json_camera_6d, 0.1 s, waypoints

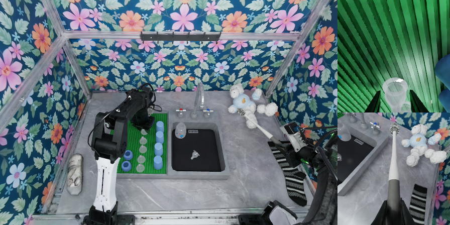R 428 124 704, -24 -17 96, 88 -46 14, 19. L -126 88 943, 0 64 77, 94 26 -21, 40. Camera 856, 1 -63 -77
{"right": {"position": [0.428, 0.124, 0.704], "rotation": [-0.418, -0.871, -0.256, 0.876, -0.462, 0.142], "gripper": 0.019}, "left": {"position": [-0.126, 0.088, 0.943], "rotation": [0.338, -0.727, 0.598, 0.941, 0.261, -0.214], "gripper": 0.040}}

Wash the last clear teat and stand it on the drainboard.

{"right": {"position": [0.428, 0.124, 0.704], "rotation": [-0.407, -0.877, -0.254, 0.879, -0.452, 0.151], "gripper": 0.000}, "left": {"position": [-0.107, 0.052, 0.897], "rotation": [0.398, -0.792, 0.463, 0.915, 0.308, -0.260], "gripper": 0.042}}
